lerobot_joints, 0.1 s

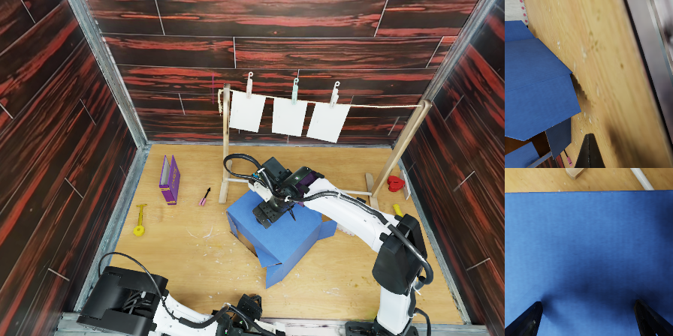R joints 48 111 100 -59 1 0, 315 11 159, 23 24 -94, 70 -71 0, 91. L joints -98 86 23 -3 -50 33, 87 43 38, 71 -39 -59, -50 31 -81, 0. Camera -101 53 893, 63 2 -78, 3 -100 0
{"right_j1.pos": 47.5, "right_j2.pos": 110.6, "right_j3.pos": 99.9, "right_j4.pos": -59.5, "right_j5.pos": 0.7, "right_j6.pos": 0.2, "right_grip.pos": 99, "left_j1.pos": -98.4, "left_j2.pos": 85.5, "left_j3.pos": 23.4, "left_j4.pos": -3.0, "left_j5.pos": -50.2, "left_j6.pos": 32.8, "left_grip.pos": 0}

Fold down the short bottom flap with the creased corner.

{"right_j1.pos": 47.4, "right_j2.pos": 112.4, "right_j3.pos": 99.3, "right_j4.pos": -63.9, "right_j5.pos": 0.3, "right_j6.pos": 0.2, "right_grip.pos": 100, "left_j1.pos": -103.6, "left_j2.pos": 95.6, "left_j3.pos": 34.0, "left_j4.pos": -19.9, "left_j5.pos": -57.5, "left_j6.pos": 11.5, "left_grip.pos": 1}
